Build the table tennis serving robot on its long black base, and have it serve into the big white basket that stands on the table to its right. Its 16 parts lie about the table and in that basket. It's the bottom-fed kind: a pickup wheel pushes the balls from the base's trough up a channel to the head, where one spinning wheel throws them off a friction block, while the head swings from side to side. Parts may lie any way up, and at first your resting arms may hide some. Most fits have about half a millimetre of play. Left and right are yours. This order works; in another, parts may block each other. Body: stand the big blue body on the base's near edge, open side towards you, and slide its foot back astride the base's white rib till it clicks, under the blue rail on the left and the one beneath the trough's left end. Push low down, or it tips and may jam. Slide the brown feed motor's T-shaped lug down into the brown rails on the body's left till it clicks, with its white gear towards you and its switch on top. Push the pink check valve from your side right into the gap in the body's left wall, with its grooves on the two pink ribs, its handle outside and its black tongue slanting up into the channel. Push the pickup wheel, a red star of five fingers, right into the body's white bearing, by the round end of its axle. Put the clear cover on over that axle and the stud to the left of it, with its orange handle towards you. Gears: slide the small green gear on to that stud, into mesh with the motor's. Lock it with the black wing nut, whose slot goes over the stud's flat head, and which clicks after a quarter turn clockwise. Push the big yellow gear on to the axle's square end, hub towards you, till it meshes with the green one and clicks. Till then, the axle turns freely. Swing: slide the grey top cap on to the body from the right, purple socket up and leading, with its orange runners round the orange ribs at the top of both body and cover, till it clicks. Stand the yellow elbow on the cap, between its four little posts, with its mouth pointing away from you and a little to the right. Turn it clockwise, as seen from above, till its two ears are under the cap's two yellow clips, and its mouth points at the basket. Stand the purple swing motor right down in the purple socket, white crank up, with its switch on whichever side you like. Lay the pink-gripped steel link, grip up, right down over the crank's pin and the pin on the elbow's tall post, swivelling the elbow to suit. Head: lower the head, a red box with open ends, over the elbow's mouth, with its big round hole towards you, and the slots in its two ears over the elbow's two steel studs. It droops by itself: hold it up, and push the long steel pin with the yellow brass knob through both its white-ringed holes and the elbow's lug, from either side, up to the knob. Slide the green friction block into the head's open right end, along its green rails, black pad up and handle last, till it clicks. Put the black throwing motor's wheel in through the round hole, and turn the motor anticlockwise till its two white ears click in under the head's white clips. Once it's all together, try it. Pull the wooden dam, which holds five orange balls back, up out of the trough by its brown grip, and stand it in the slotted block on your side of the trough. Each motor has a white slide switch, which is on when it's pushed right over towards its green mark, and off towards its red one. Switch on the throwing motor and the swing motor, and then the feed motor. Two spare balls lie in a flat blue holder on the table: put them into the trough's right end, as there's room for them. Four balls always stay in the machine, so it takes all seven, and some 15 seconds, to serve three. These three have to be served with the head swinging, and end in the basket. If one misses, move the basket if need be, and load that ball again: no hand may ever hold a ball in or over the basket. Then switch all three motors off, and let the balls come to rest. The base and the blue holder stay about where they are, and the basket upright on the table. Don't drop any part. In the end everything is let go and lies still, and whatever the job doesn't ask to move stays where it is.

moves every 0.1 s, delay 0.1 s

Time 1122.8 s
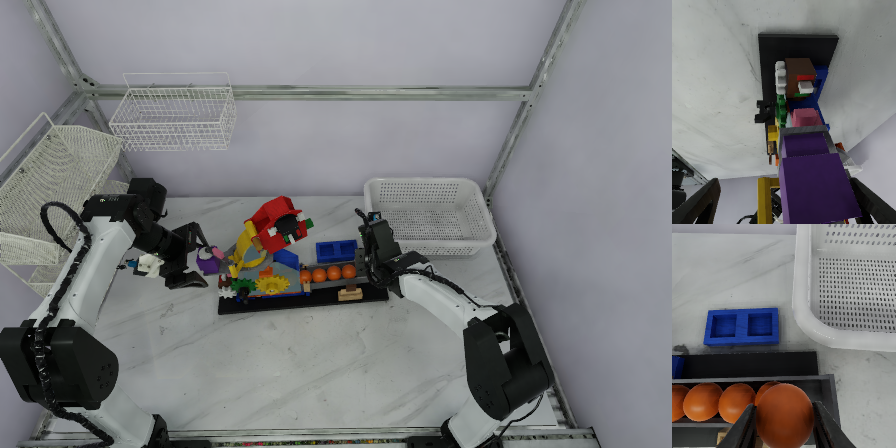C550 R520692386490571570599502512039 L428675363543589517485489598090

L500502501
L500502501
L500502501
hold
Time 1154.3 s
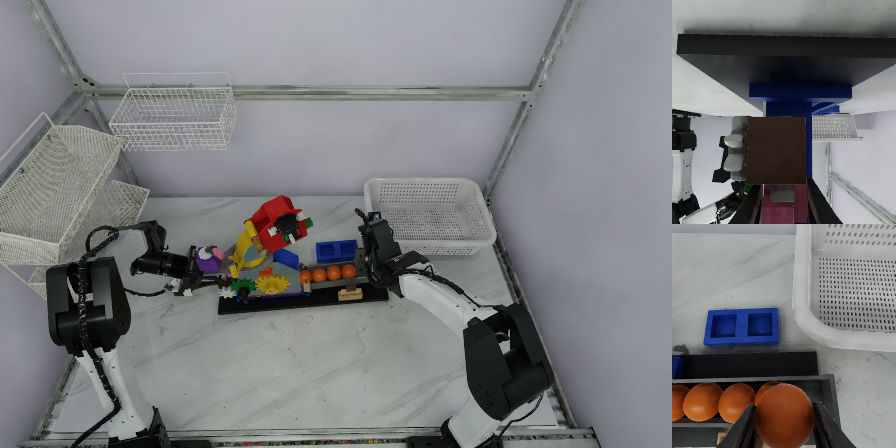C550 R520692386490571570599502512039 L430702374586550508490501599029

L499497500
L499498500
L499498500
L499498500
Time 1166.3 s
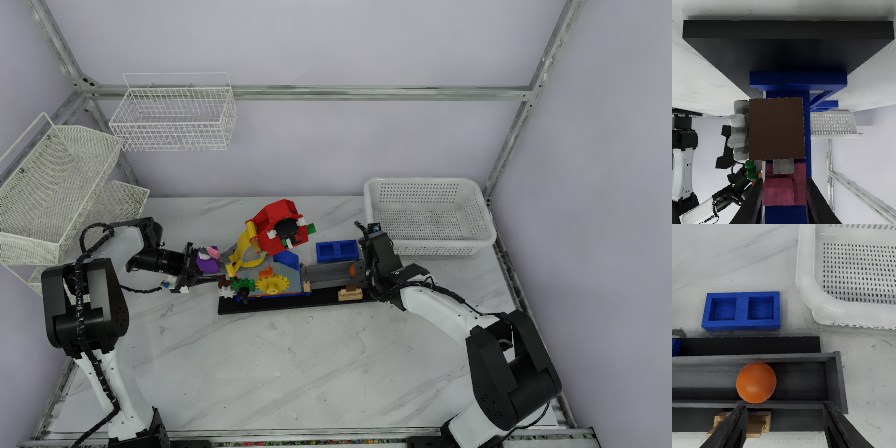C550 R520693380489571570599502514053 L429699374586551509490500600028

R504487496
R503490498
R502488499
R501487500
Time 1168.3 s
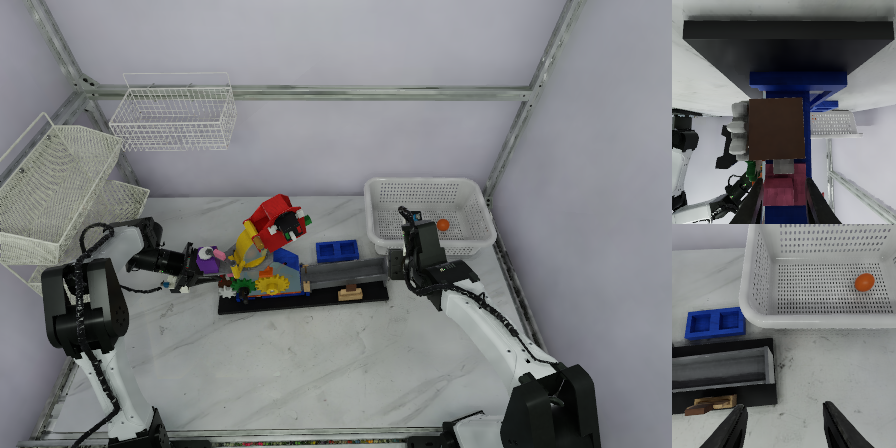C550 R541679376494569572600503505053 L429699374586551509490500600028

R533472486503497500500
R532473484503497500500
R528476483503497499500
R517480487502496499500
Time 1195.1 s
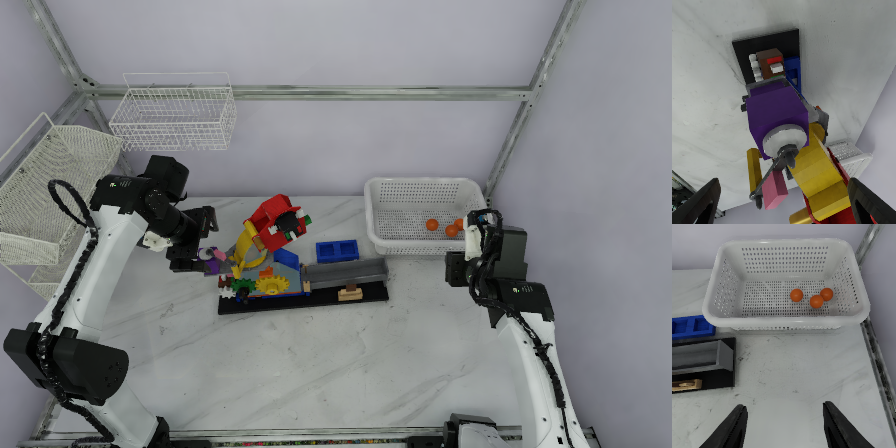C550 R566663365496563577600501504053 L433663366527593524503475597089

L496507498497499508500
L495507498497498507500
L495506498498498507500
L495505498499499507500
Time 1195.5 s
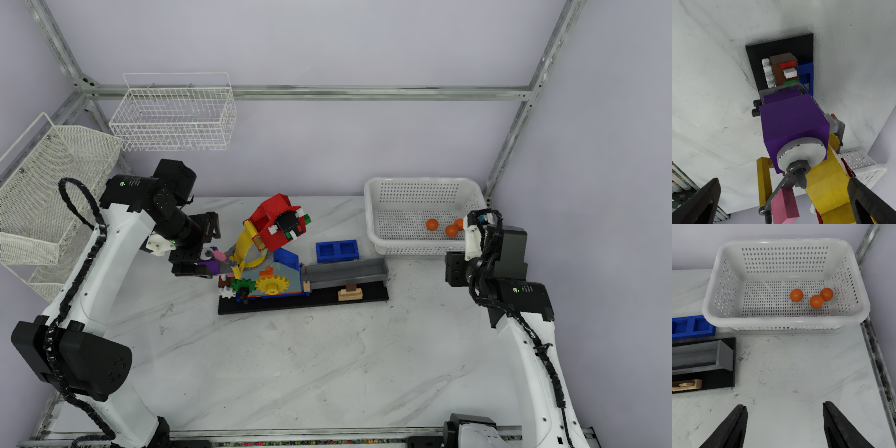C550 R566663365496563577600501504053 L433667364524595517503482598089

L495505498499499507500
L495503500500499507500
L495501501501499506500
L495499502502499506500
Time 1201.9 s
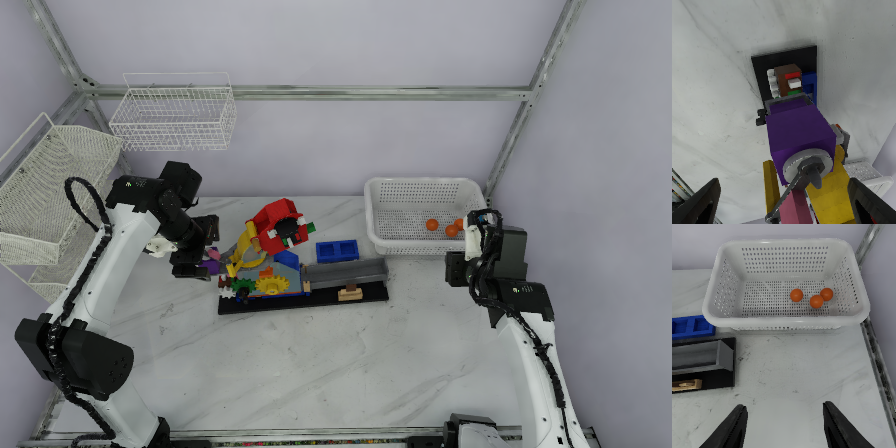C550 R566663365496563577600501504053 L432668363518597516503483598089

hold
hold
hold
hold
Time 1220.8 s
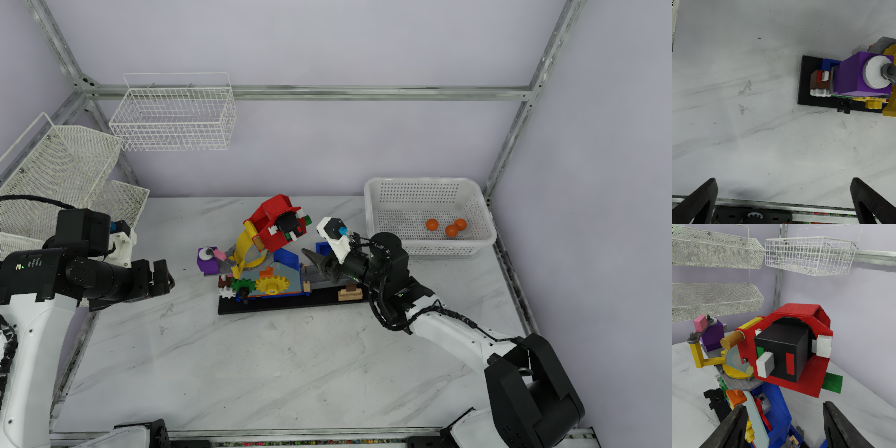C550 R484655369417508556554486583053 L409660340503592540597488519093

R497490501503499502500 L493498510510510509500
R498494500 L493499507510511510500
R498499500 L492499506510511510500
L493497507510510509500
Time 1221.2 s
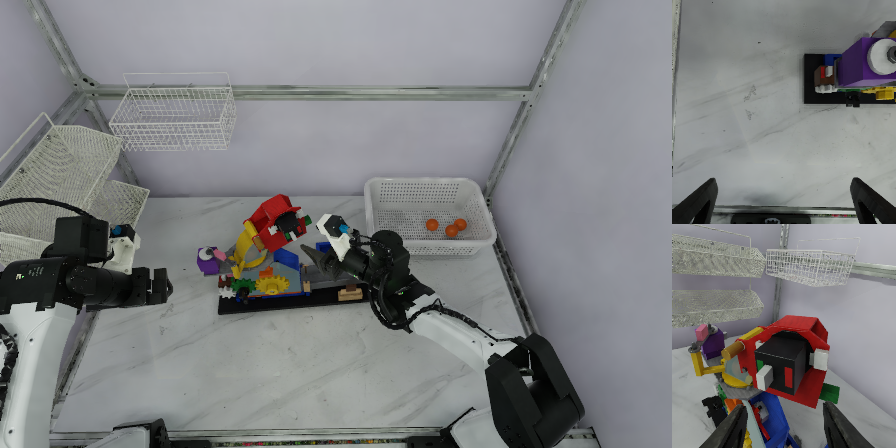C550 R483652369417504555554484583053 L407662339501591542600495508093

L494495510509507507500
L496494512509504505500
L497494512508502503500
L497494512508501503500
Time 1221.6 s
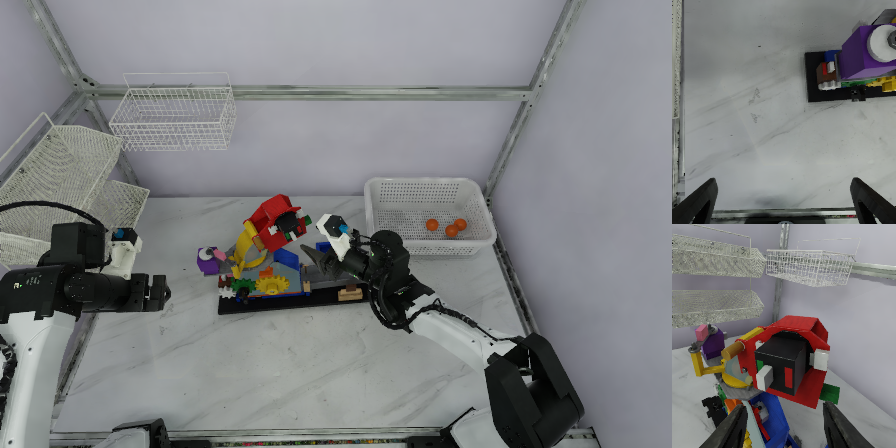C550 R483652370417504555554484583053 L407663338500590544600499503093

L498494511507501502500
L497494511507501502500
L498494511507501502500
L498494511507501502500
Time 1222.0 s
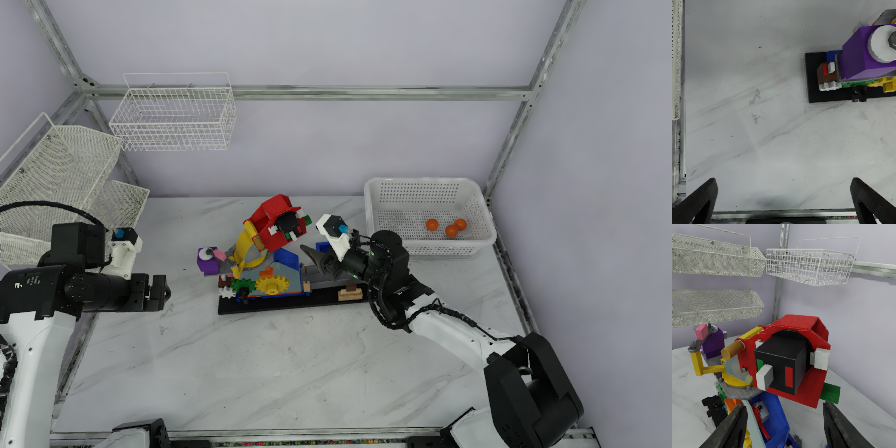C550 R483653370417504555554485583053 L406663338500590544600499503093

L498494511507501502500
L498494511507501502500
L498494511507501502500
L498494509507501502500
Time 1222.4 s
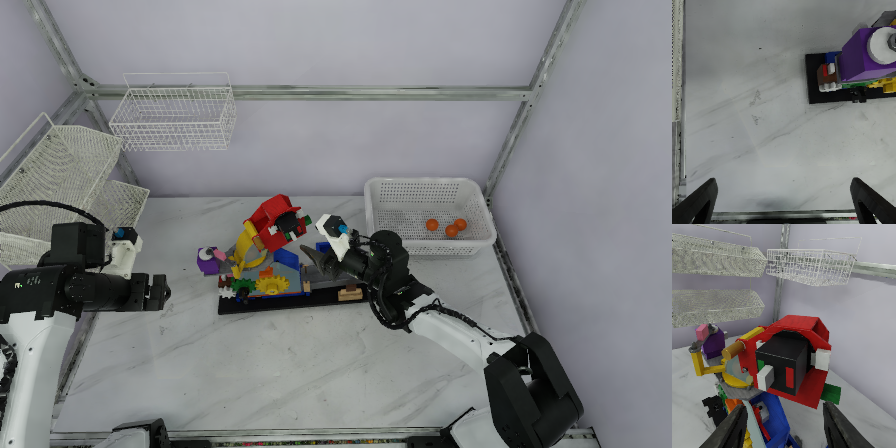C550 R483653369417504555554485583053 L406663339499589546600500502093

L498495507505501501500
L499496505504500501500
L499497504
L499498503
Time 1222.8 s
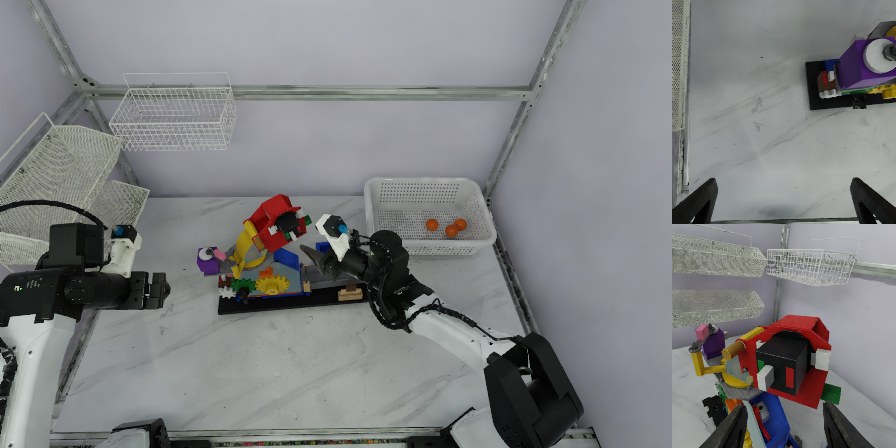C550 R483653369417504555554485583053 L406662340499587548600501502093

L500498503
L500499502
L500499502
L500499502
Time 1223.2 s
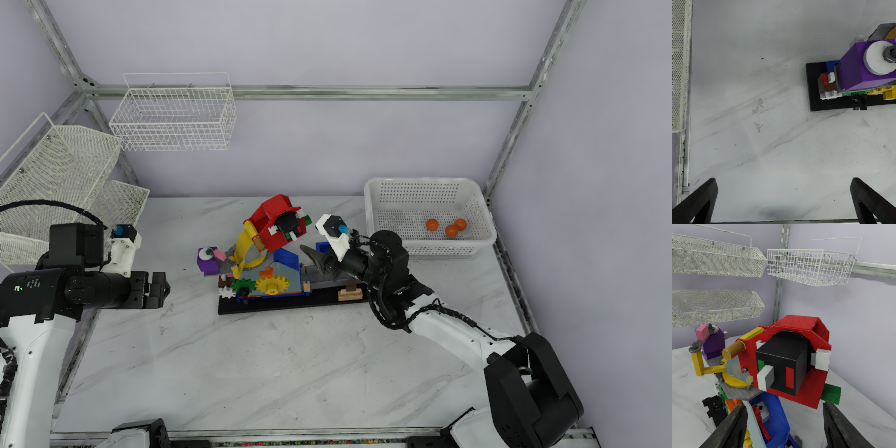C550 R483653369417504555554485583053 L406662340498587549600501502093

L500498502
L500498502
L500498502
L500499502
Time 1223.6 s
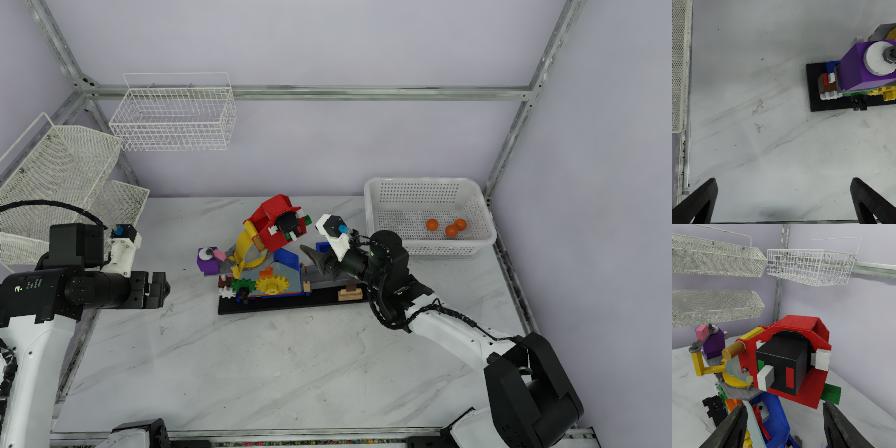C550 R483653369417504555554485583053 L406662341498587549600501502093

L500499502
hold
hold
hold
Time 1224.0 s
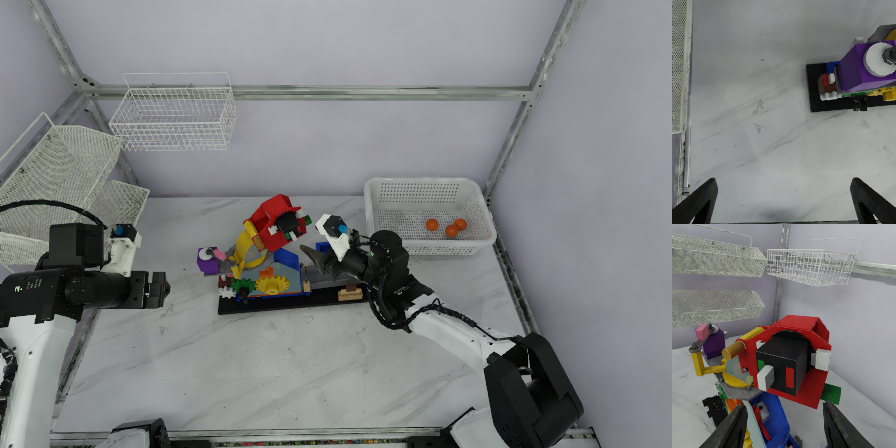C550 R483653369417504555554485583053 L406662341498587549600501502093

hold
hold
hold
hold
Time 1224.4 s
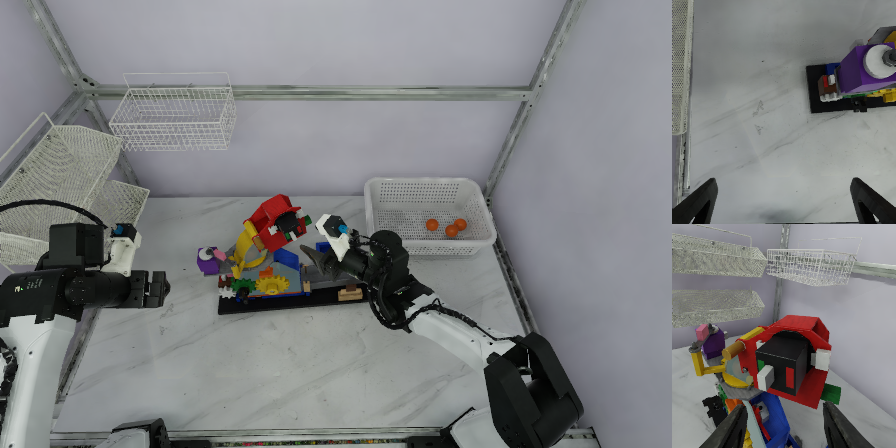C550 R483653369417504555554485583053 L406661341498587550600501502093

hold
hold
hold
hold
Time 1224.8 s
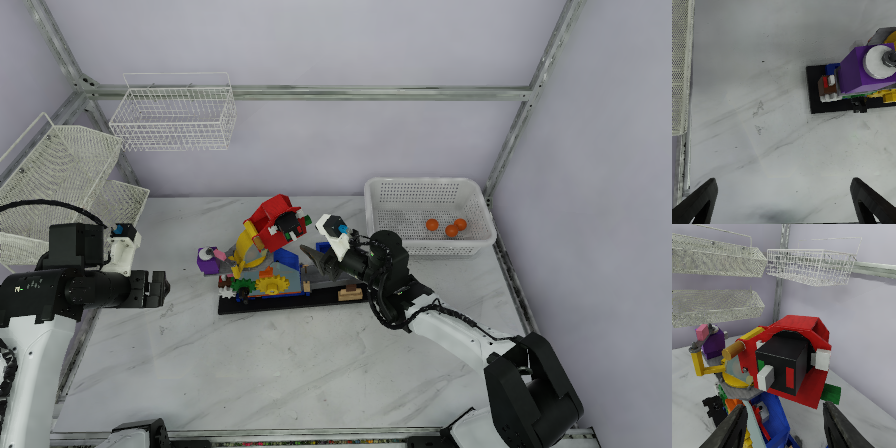C550 R483653369417504555554485583053 L406661341498587550600501502093

hold
hold
hold
hold
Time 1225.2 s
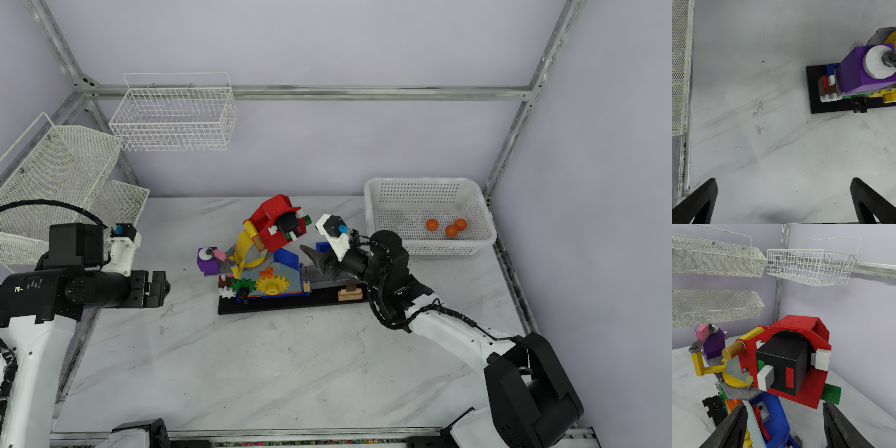C550 R483653369417504555554485583053 L406661341498587550600501502093

hold
hold
hold
hold
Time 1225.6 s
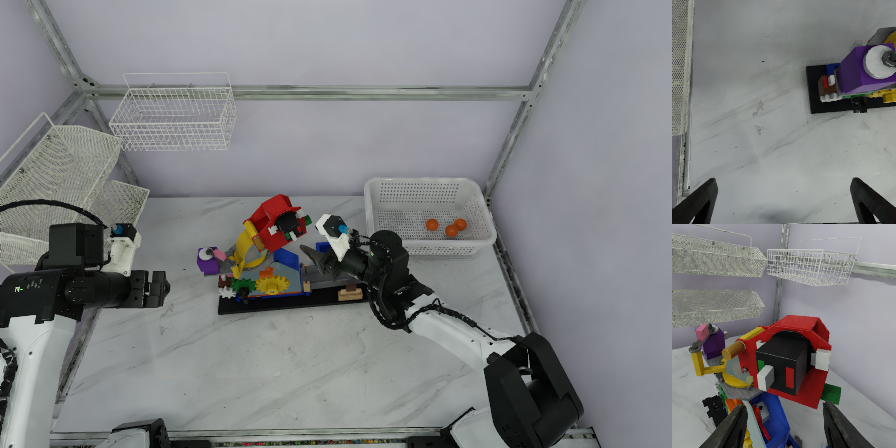C550 R483653369417504555554485583053 L406661341498587550600501502093

hold
hold
hold
hold
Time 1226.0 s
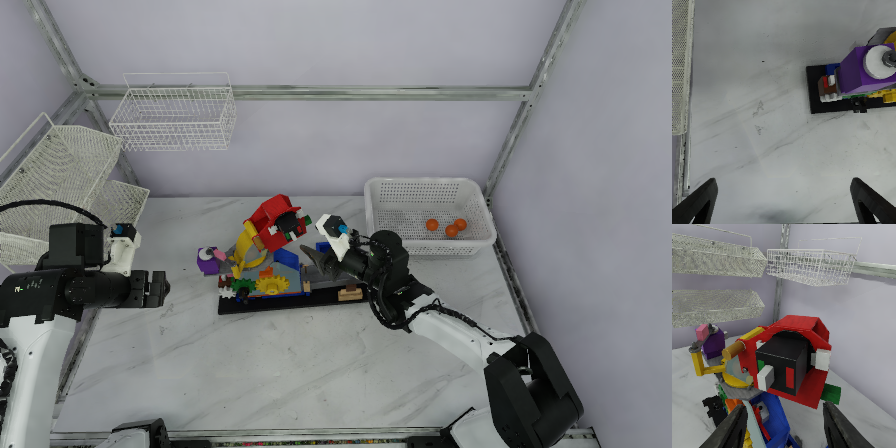C550 R483653369417504555554485583053 L406661341498587550600501502093

hold
hold
hold
hold
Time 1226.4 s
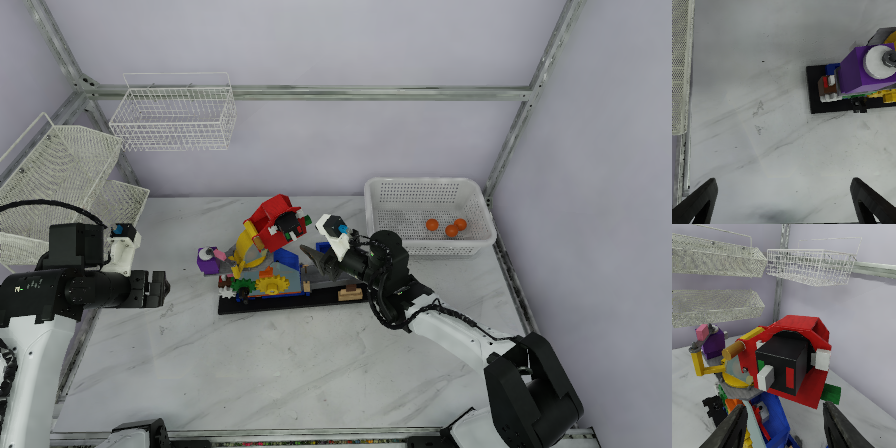C550 R483653369417504555554485583053 L406661341498587550600501502093

hold
hold
hold
hold
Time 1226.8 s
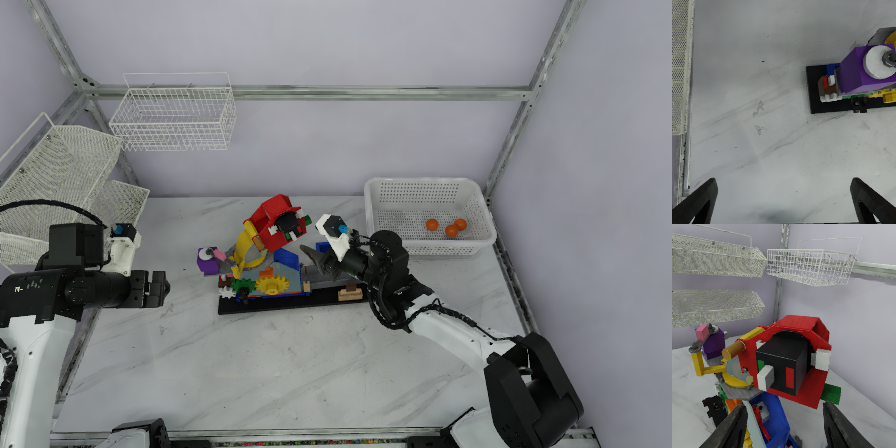C550 R483653369417504555554485583053 L406661341498587550600501502093

hold
hold
hold
hold
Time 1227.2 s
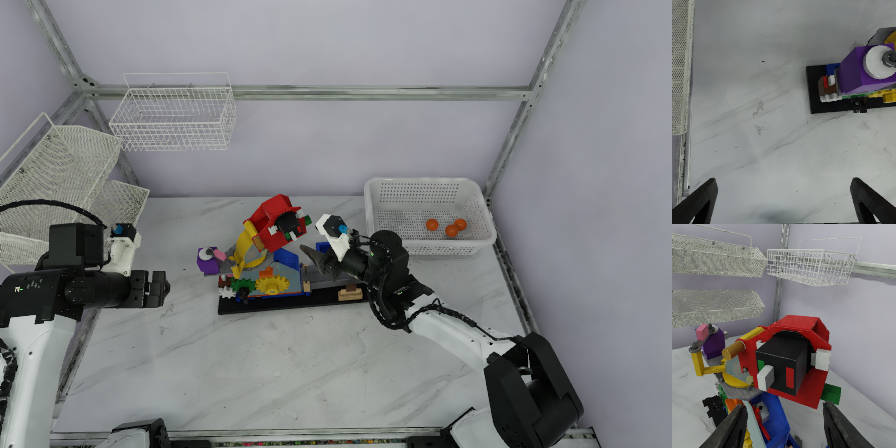C550 R483653369417504555554485583053 L406661341498587550600501502093

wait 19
R496500503
R492500506
R490500508
R491500507
R493499507
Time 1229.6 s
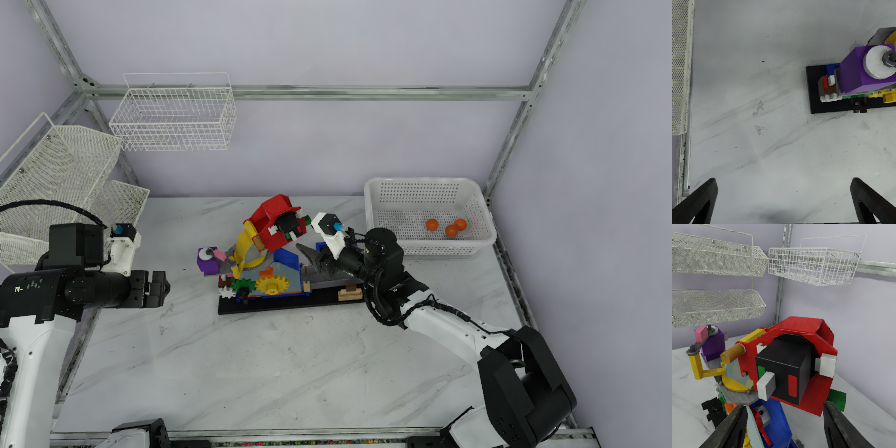C550 R480653371416505554553485584053 L406661341498587550600501502093

R494498507
R494498507
R494498507
R496498506
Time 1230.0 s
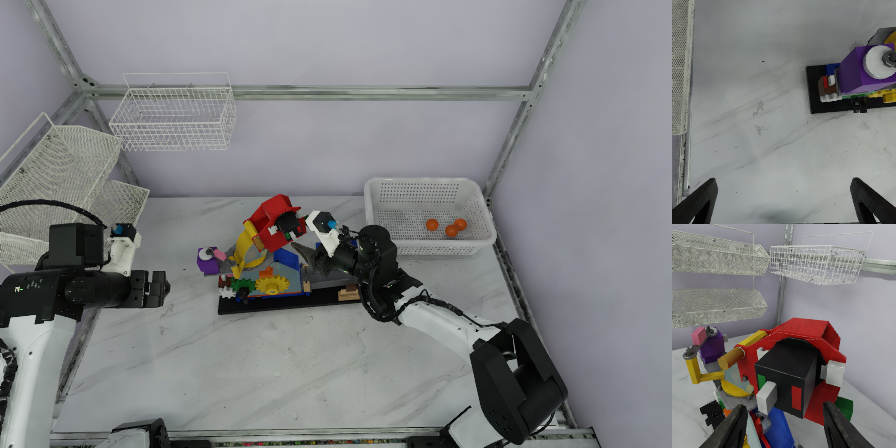C550 R478654372415505553552485584053 L406661341498587550600501502093

R498497505
R501496504
R501496503
R501496502
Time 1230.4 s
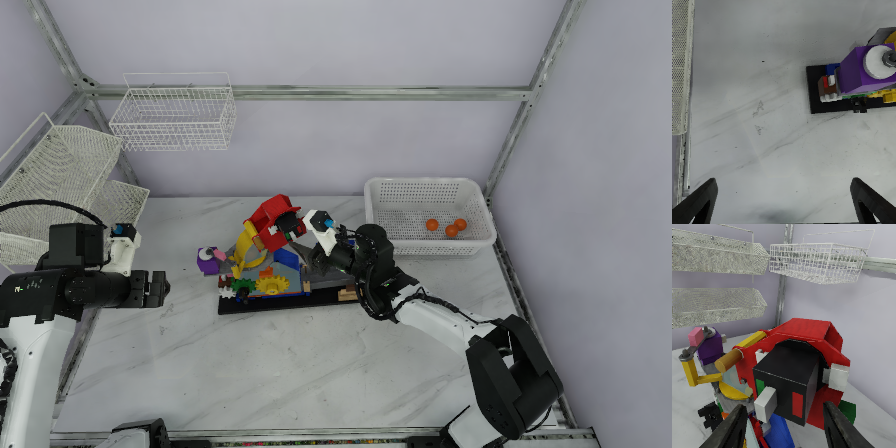C550 R477654373416506553552485584053 L406661341498587550600501502093

R501496502
R501496503
R501496502
R501496502
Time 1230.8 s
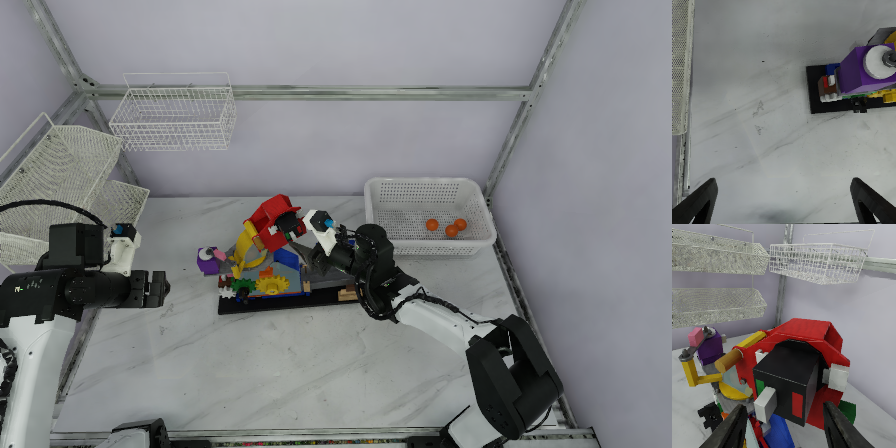C550 R477654373416506553552485584053 L406661341498587550600501502093

R501497502
R501497502
R501496502
R501497502
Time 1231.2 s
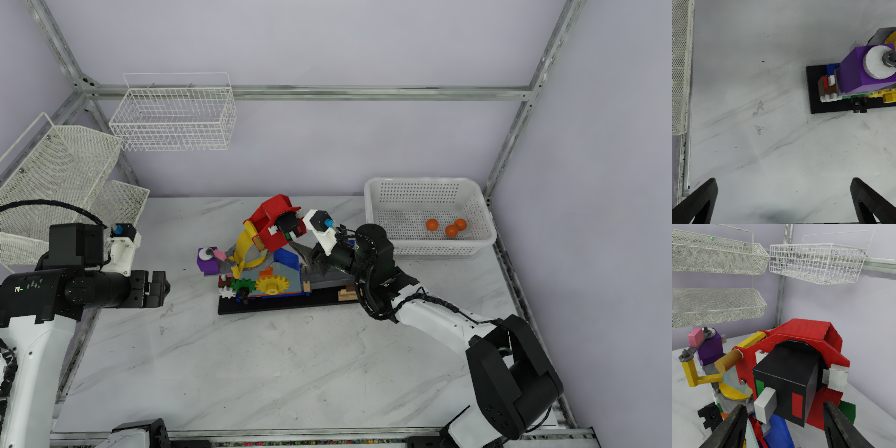C550 R477654373416506553552485584053 L406661341498587550600501502093

R501497502
R501496502
R501497502
R501496502
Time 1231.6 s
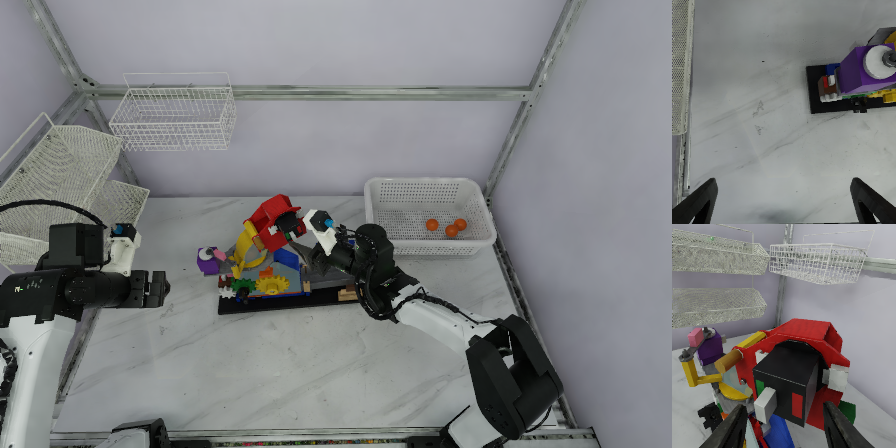C550 R477654373416506553552485584053 L406661341498587550600501502093

R501497502
R501497502
R501497502
R501496502
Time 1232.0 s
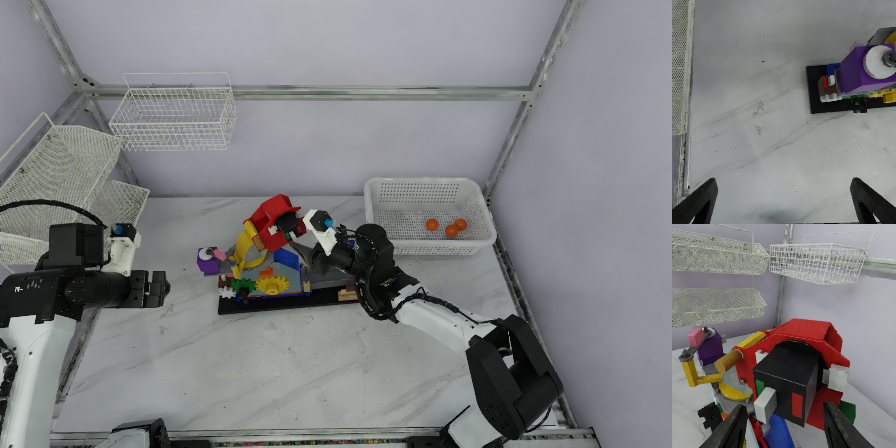C550 R477654373416506553552485584053 L406661341498587550600501502093

R501497502
R501497502
R501497502
R500496501
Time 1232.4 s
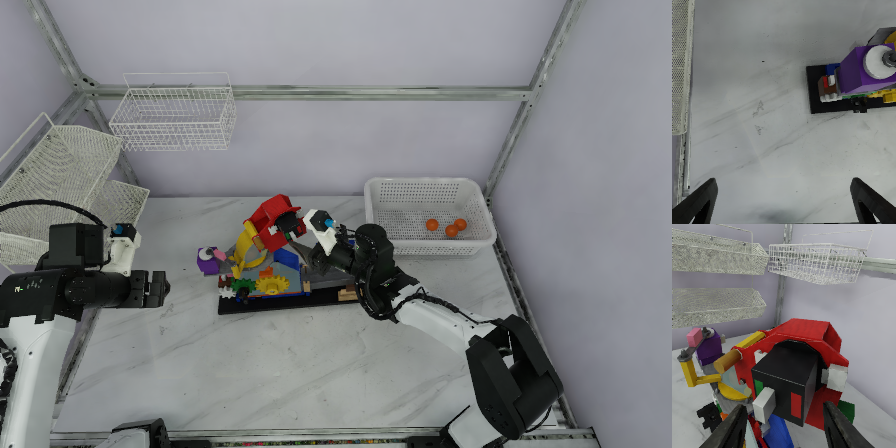C550 R477654373416506554552485584053 L406661341498587550600501502093

R500496501
R501496502
R501497502
R501497502
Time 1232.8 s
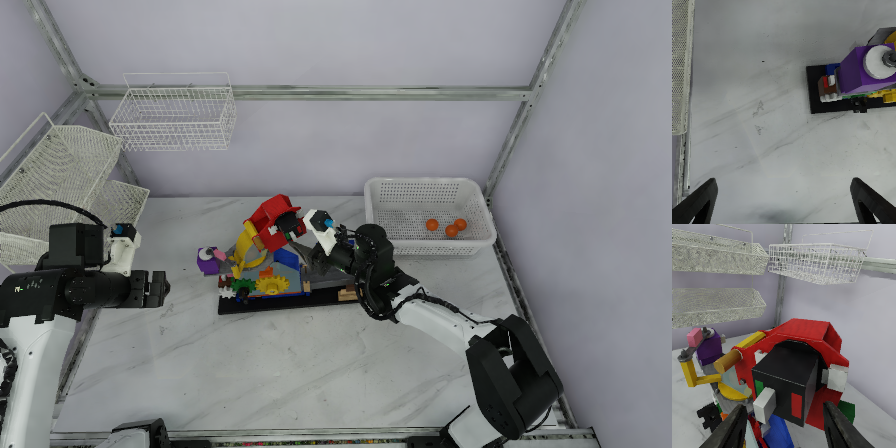C550 R477654373416506554552485584053 L406661341498587550600501502093

R501497502
R501497502
R501497502
R501497502
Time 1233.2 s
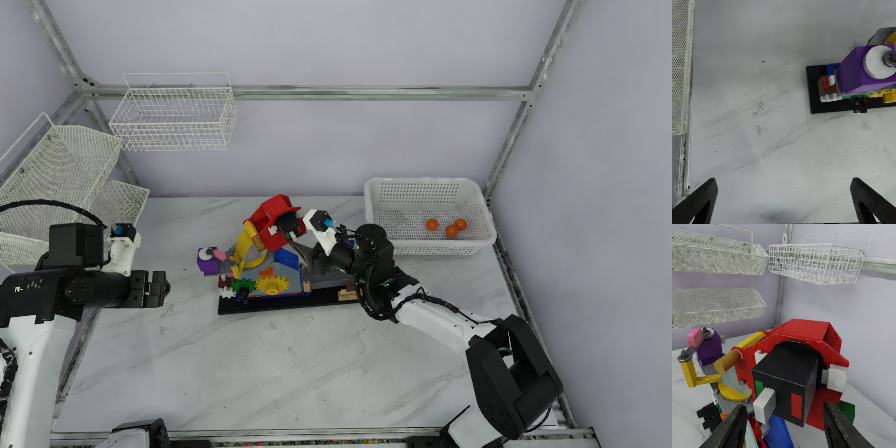C550 R477654373416505554553485584053 L406661341498587550600501502093

R501497501
R500498501
hold
hold
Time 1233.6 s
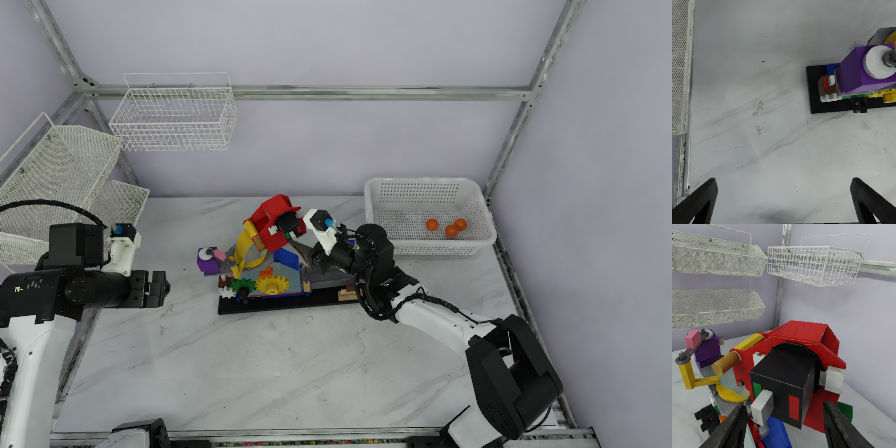C550 R477653373416505554553485583053 L406661341498587550600501502093

R500499500500500500462
R500499500500500500462
R500499500500500500480
R499500498500499500493
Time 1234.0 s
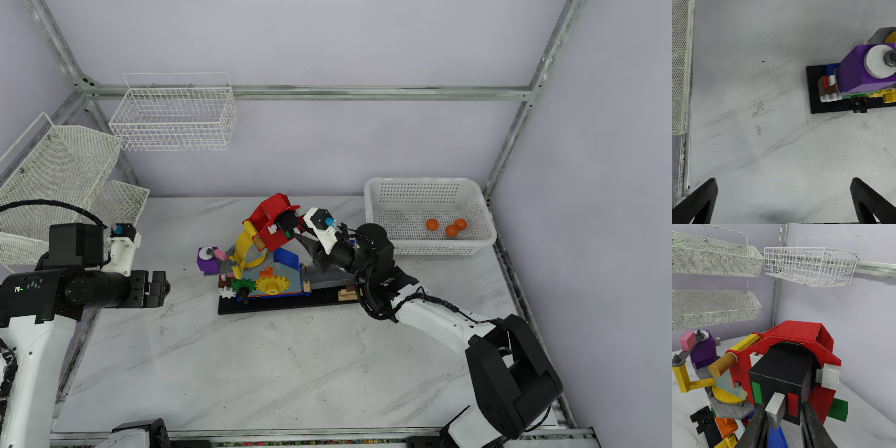C550 R477653374417504556555484582023 L406661341498587550600501502093

R499500498500499500493
R499500498500499500493
R499500498
R499500498
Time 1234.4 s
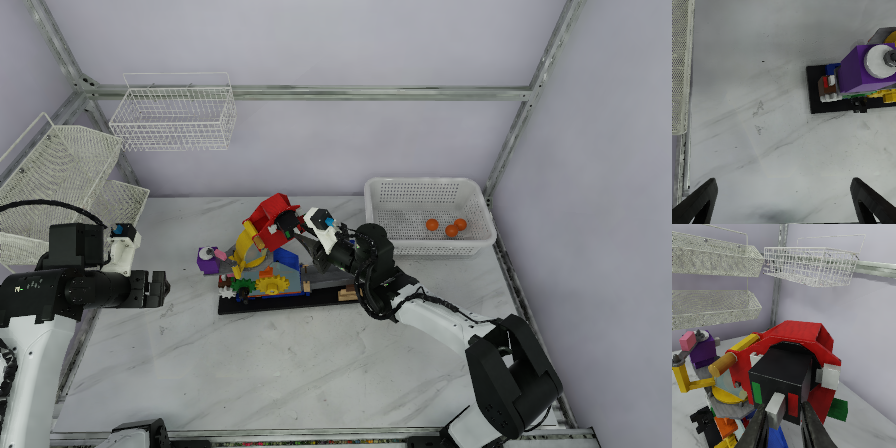C550 R477653374417504556555484582023 L406661341498587550600501502093

R499500498
R499500498
R499500498
R499500498
R499500498
R499500498
R499500498
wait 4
R499500498500499500528
R499500498500499500528
R500500500500500500518
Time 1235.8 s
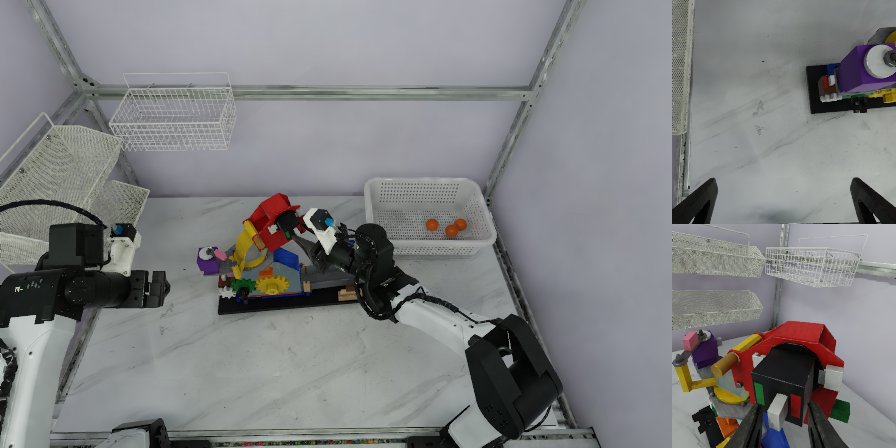C550 R476653373416504554553484583041 L406661341498587550600501502093

R504500503
R505500505
R505500505500503500500
R511500501500503500500
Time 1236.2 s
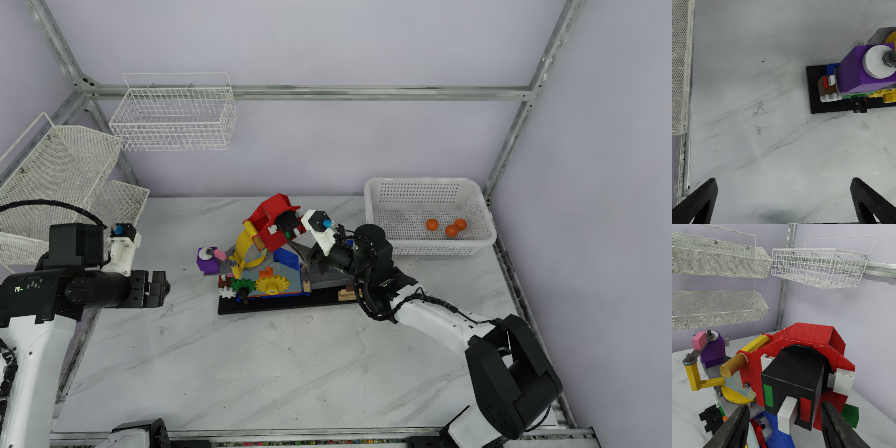C550 R476653372415504553551484584050 L406661341498587550600501502093

R516500498500503500500
R519500496500504500500
R518499497500504500500
R517499499500504500500
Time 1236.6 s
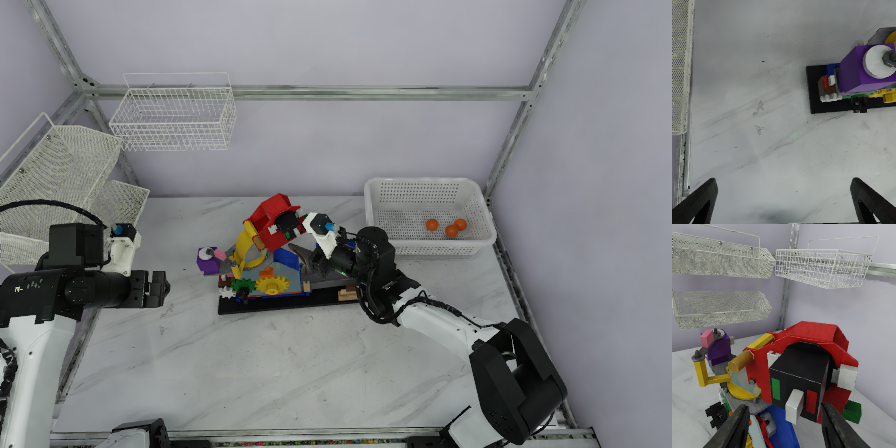C550 R477653370414504551550484585050 L406661341498587550600501502093

R517502501499504499500
R518505500499504499500
R518505499499504499500
R518505498498504499500
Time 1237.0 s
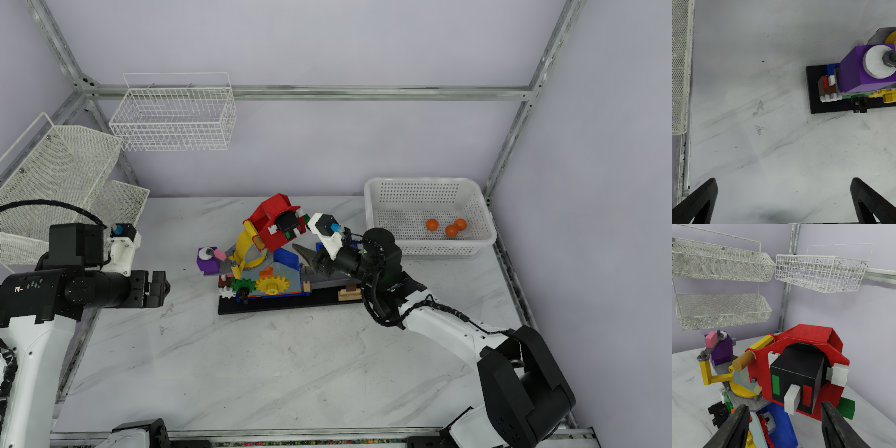C550 R479651368414503551550484585050 L406661341498587550600501502093

R517505499498504499500
R514505501498504499500
R512507503498505498500
R511509504497505498500
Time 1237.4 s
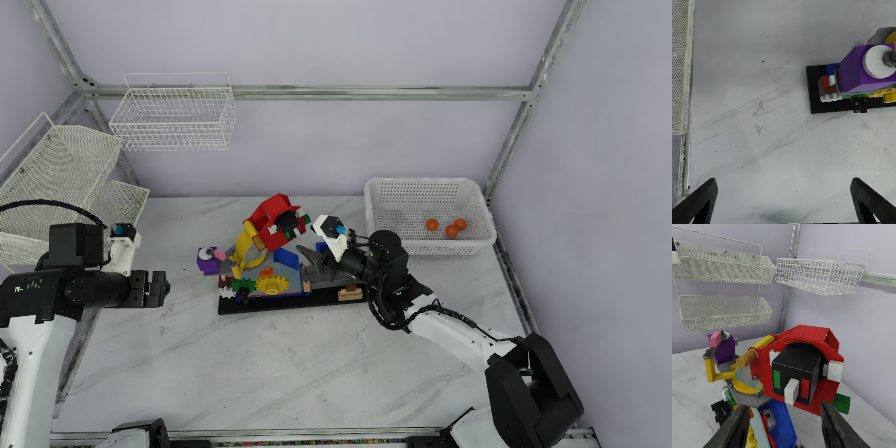C550 R481650367414502551550483585050 L406661341498587550600501502093

R511510505497505498500
R511510505497505498500
R510510505497505498500
R511510505497505498500
R510510505497505498500
R510510505497505498500
R511510505497505498500
R511510505497505498500
R510510505497505498500
R510510505497505498500
R525511508495508496507
R540512511492512495507
R552513513490515493500
R554515515488516492506
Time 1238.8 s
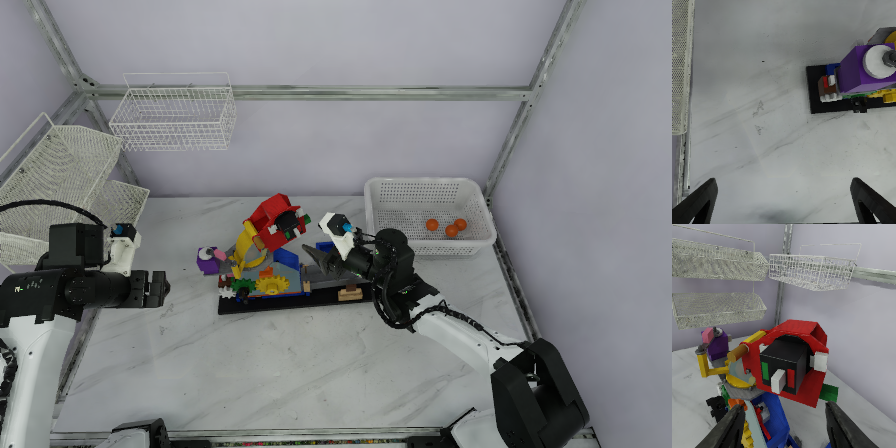C550 R486650369417504555554485583057 L406661341498587550600501502093

R552520517485517491506
R545524518484516491500
R546521517484517491506
R549514515485518491506
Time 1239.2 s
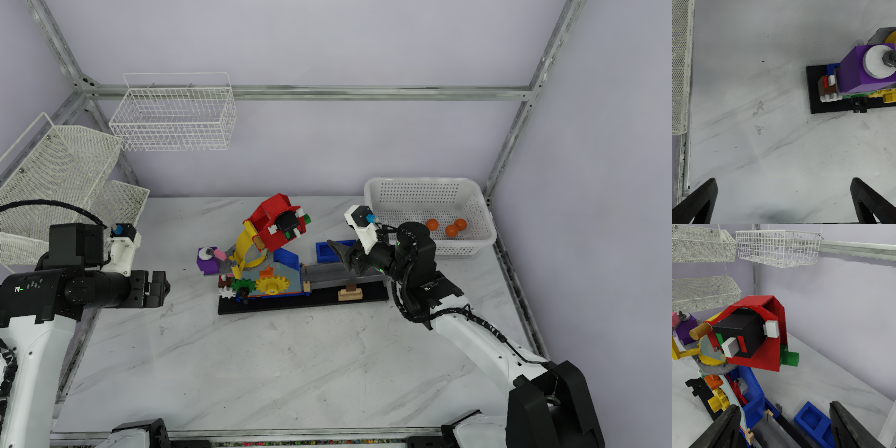C550 R500653374425515564563490577064 L406661341498587550600501502093

R548509513487517492500
R550508509487518492507
R552511505486518491507
R549513503486517492500
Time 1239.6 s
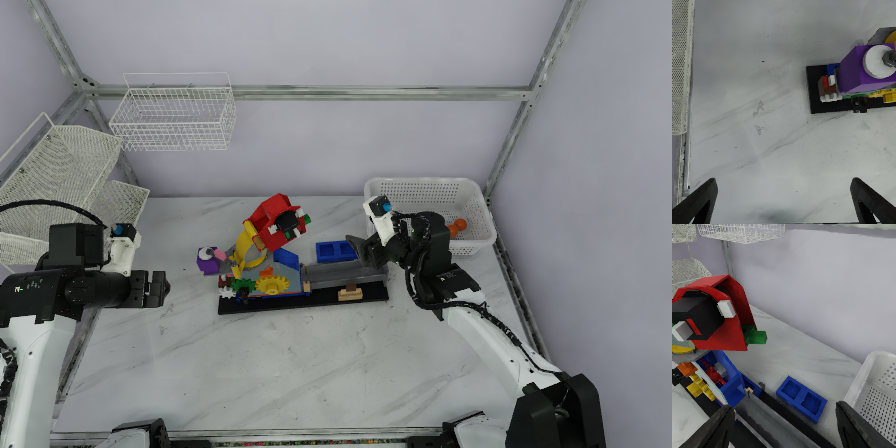C550 R513654378437529572574495567074 L406661341498587550600501502093

R552512499485517492506
R553512495485517492506
R550511493486516492500
R551511488485517492507
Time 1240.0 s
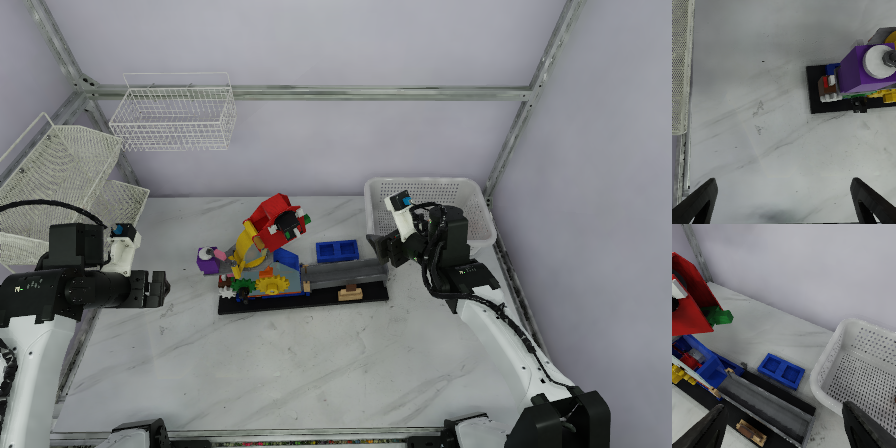C550 R525655379447539575581498558080 L406661341498587550600501502093

R551511484484517492507
R549511483485516492500
R549511479484516493506
R549512474483516493506
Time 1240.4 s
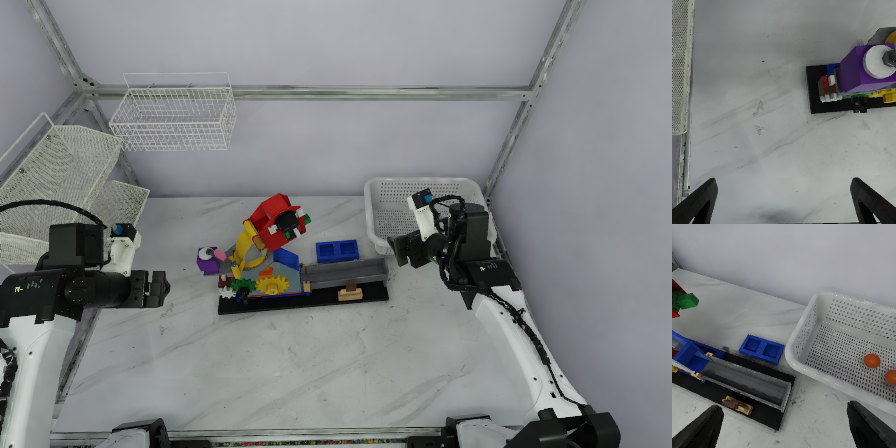C550 R539656376461551577589501545089 L406661341498587550600501502093

R547511473483516493500
R545510468483516493500
R544511464482516494500
R542511463483515494500
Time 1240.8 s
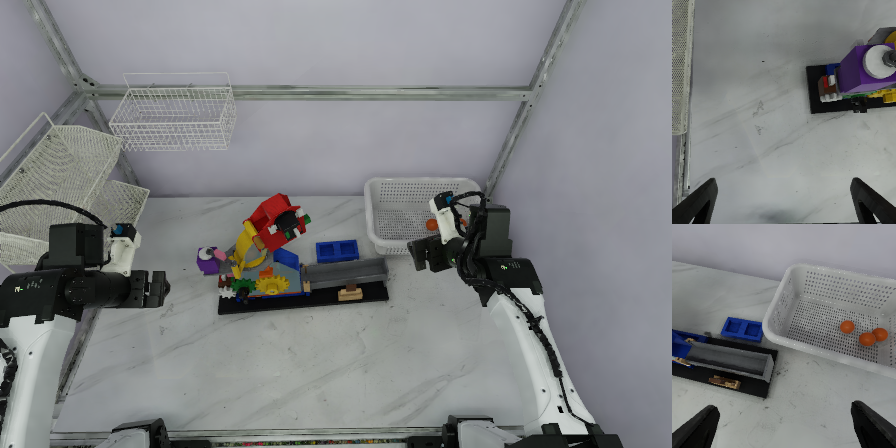C550 R549656371471560575594502534092 L406661341498587550600501502093

R540511459482515494500
R537511456481514494500
R535510455482514495500
R527510464485511496500
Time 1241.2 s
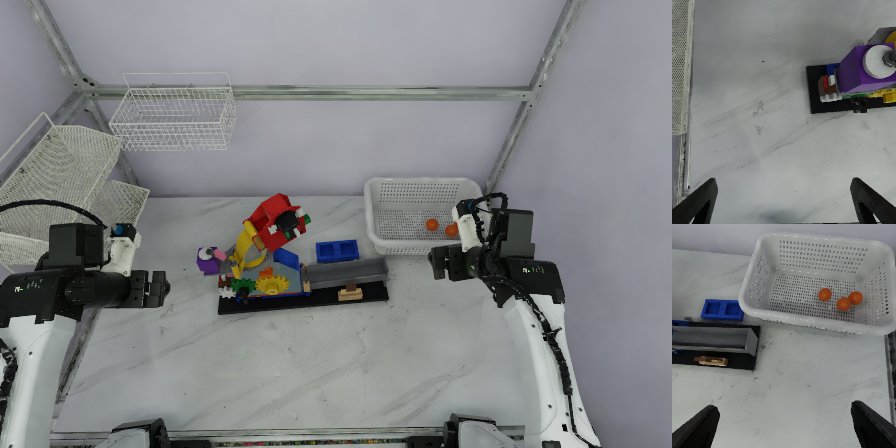C550 R561657361484571569598503520092 L406661341498587550600501502093

R522510465486509496500
R518510468487508496500
R518508469487508496500
R517507471489508497500
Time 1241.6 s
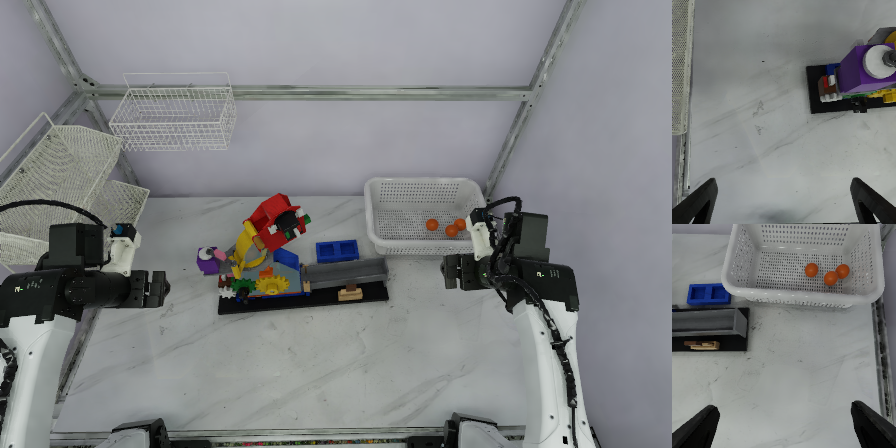C550 R565658355489576563599504513092 L406661341498587550600501502093

R515506474490507497500
R514507476490506497500
R512506478491505497500
R512506479491505497500
